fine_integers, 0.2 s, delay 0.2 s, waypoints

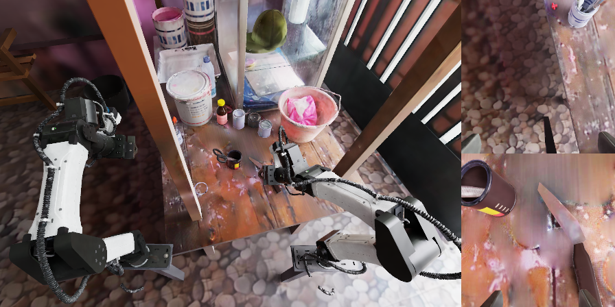R 276 -133 84, 48 38 -79, 22 -92 -31, 59. L 275 358 241, 47 2 -88, 1 -100 -2, 93. Camera -129 -5 826, 56 1 -83, 1 -100 -1
27566,-13265,8432,-26638,-1881,-7476,5894,27535,35806,24125,-30268,-72,-7498,9262

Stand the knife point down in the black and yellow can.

28444,-15232,9542,-26387,-4123,-11172,5841,27567,35786,24117,-30325,-32,-7485,9400
